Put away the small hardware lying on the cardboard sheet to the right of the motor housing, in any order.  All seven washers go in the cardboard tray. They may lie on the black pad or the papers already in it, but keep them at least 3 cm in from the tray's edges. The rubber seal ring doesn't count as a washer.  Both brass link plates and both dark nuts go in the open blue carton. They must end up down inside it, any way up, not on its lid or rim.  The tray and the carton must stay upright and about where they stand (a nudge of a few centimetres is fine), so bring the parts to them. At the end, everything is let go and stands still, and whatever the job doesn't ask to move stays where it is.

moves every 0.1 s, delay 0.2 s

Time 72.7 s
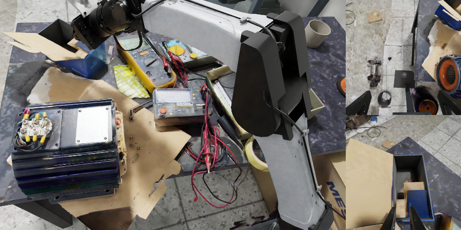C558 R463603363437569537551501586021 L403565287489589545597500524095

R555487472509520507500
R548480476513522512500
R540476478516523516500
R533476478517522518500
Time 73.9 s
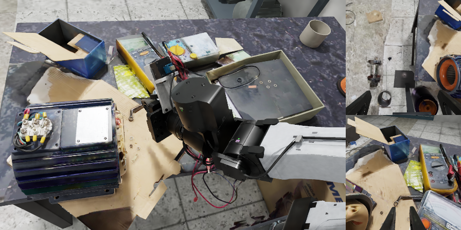C558 R500612322445546570580505560021 L403565287489589545597500524095

R503534464498497498500
R501536480497499494500
R501527496498502494500
R502519502499503496500
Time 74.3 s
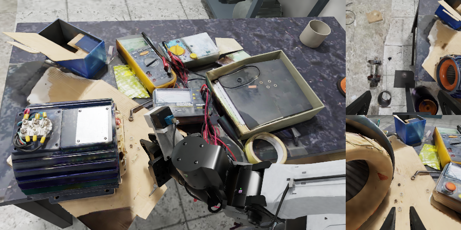C558 R500623307441549564575505565021 L403565287489589545597500524095

R500505503501503500500
R498497504501503503500
R497492504502503504500
R497492504502503504500
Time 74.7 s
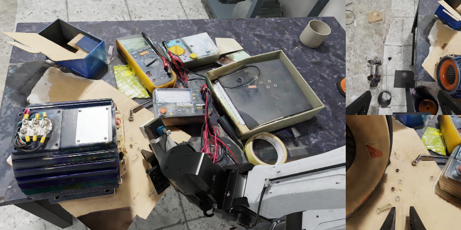C558 R501632306446556563576500565021 L403565287489589545597500524095

R498492503502503504500
R498492503502503504500
R498492503502502503500
R498493503501502503500
R498493503501502503500
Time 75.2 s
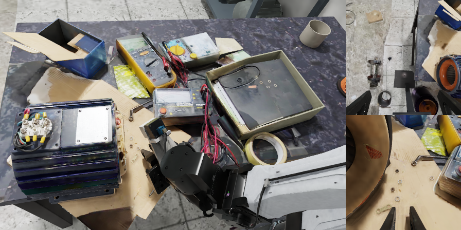C558 R501631306445555563576501565021 L403565287489589545597500524095

R498493503501502503500
R498493503501502503500
R498493503501502503500
R498493503501502503500
R498494503501502503500
R499495502501502502500
R499495502
R499496501
R499497500
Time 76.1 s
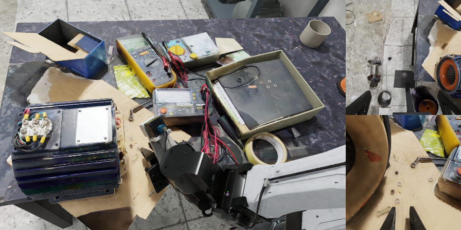C558 R501631307446554564577501564021 L403565287489589545597500524095

R499497500
R499497500
R499497500
R499498500
R500498499
R500498499
R499498499
R492499502
R484501504
R483505506500500499500
R487511505499500497500
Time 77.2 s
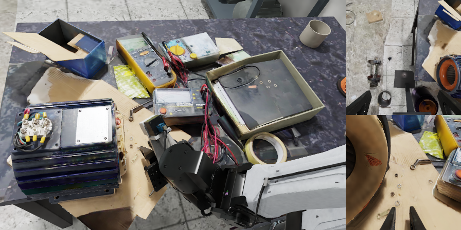C558 R499629308445553565578502563021 L403565287489589545597500524095

R495516502499500495500
R499518500498500494500
R504520498498499493500
R507520496497499493500
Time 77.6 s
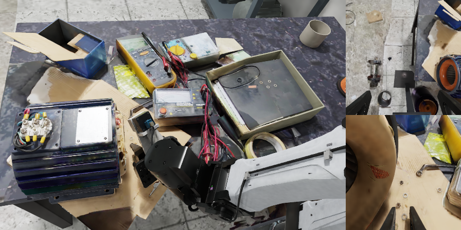C558 R495632309447555565578501563021 L403565287489589545597500524095

R507517496498499494487
R506515497498499495487
R506513497498499496493
R506512497498499496500
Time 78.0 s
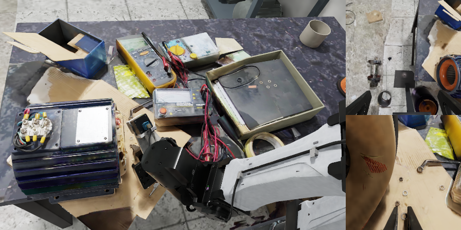C558 R495634309448556564578500563007 L403565287489589545597500524095

R505512497498499496500
R506512497498499496500
R503505498499499498500
R501498499501500500500
R506493496501499502500
R511489493501499503500
R516488490501498503500
R518493489501498502500
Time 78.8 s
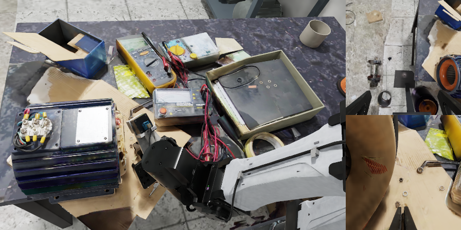C558 R495631309447554565578501563006 L403565287489589545597500524095

R515501491
R511507493
R507508495
R506508495
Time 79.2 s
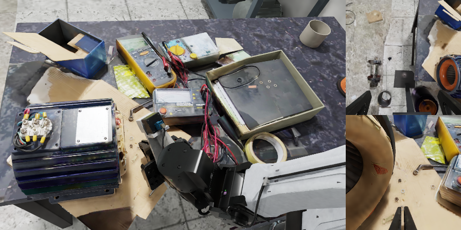C558 R498628308444551565577503564006 L403565287489589545597500524095

R507508495
R507508495
R507508495
R507507496
R507507496
R506507496
R507507496
R507507496
R507507496
R506507496
R507507496
R505506496
R504505497
R504505497
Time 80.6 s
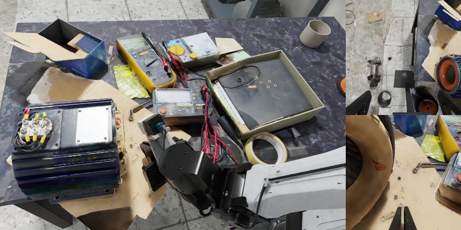C558 R499628307444552565577503564006 L403565287489589545597500524095

R504505497
R504504497
R504505497
R504505497
R504505497
R504505497
R504505497
R503504498
R502501499
hold
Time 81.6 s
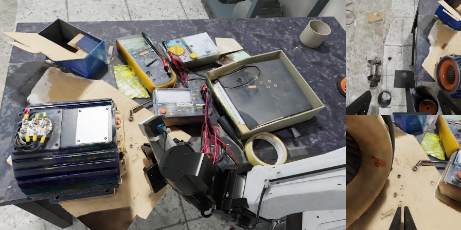C558 R500629306445553565577502564006 L403565287489589545597500524095

hold
R493503505500501499516
R487506510499502498516
R484509512499502497509
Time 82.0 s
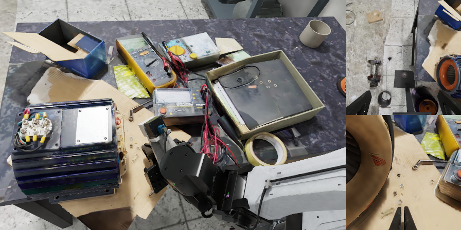C558 R500629306445553565577502564012 L403565287489589545597500524095

R484508512
R490510508499501497500
R494513507499501496500
R497514505498501496500
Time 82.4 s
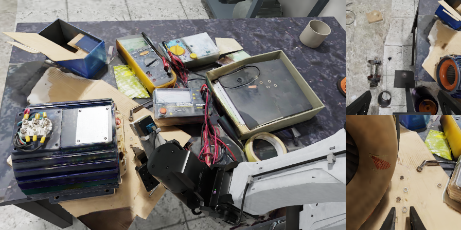C558 R496633308447555564577500564021 L403565287489589545597500524095

R500514503498500495500
R502513502498500495486
R503512501498500495486
R503512501498500495494
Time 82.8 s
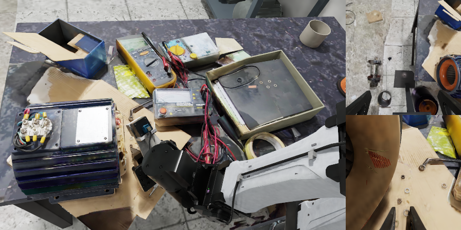C558 R495634308447556564577499564018 L403565287489589545597500524095

R504512501498500495500
R504512501498500495500
R504512501498500495500
R501504502499501498500
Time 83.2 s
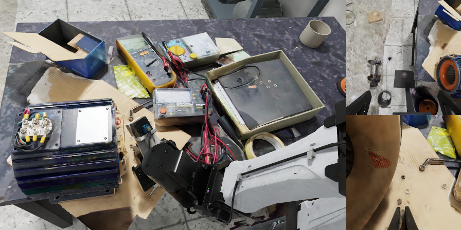C558 R495634308447556564577500564008 L403565287489589545597500524095

R499497504500501501500
R504492500501500502500
R510487497501500503500
R515485494501499504500
R515484493502499504500
R509491495501499503500
R504497497
hold
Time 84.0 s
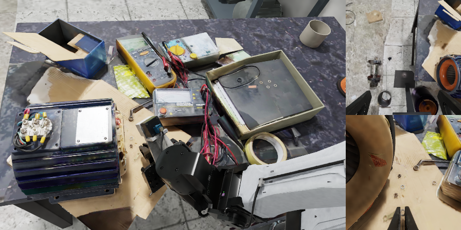C558 R500630307445552565577502564008 L403565287489589545597500524095

hold
hold
R501492500501500503500
R502484500502500505500
R509470504504501510500
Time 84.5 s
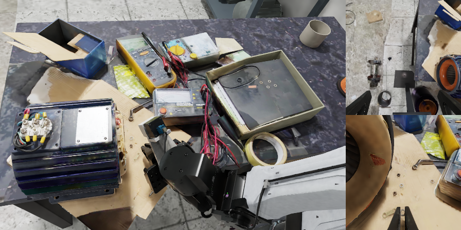C558 R500630306445553565577502564008 L403565287489589545597500524095

R515459509505503513500
R532458522506507513500
R545461535506511512500
R557472543506514507500
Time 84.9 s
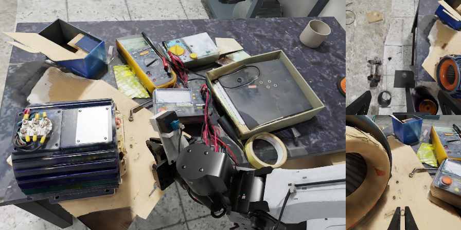C558 R503620308441543568578508562008 L403565287489589545597500524095

R559479543506514503500
R560487541504513499500
R560491540503513496500
R562497538500513494500
